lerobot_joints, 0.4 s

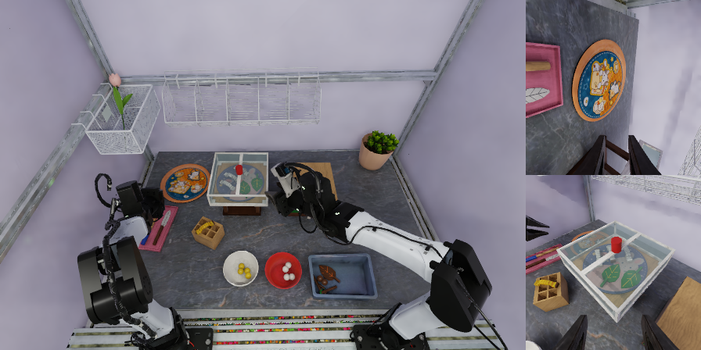R joints 41 88 64 1 -2 -1, 363 17 249, 67 63 -39, 68 -73 0, 50. L joints 21 92 51 6 18 -79, 433 415 141, 84 0 -55, 55 1 84, 22. Camera -113 52 887, 64 0 -77, -2 -100 -1
{"right_j1.pos": 41.1, "right_j2.pos": 88.0, "right_j3.pos": 64.5, "right_j4.pos": 0.7, "right_j5.pos": -1.7, "right_j6.pos": -1.4, "right_grip.pos": 54, "left_j1.pos": 21.3, "left_j2.pos": 91.6, "left_j3.pos": 51.0, "left_j4.pos": 5.7, "left_j5.pos": 18.1, "left_j6.pos": -78.9, "left_grip.pos": 24}

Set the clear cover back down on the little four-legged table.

{"right_j1.pos": 40.4, "right_j2.pos": 84.8, "right_j3.pos": 62.7, "right_j4.pos": -0.4, "right_j5.pos": -2.3, "right_j6.pos": -1.7, "right_grip.pos": 54, "left_j1.pos": 21.3, "left_j2.pos": 91.6, "left_j3.pos": 51.0, "left_j4.pos": 5.7, "left_j5.pos": 18.1, "left_j6.pos": -78.9, "left_grip.pos": 24}
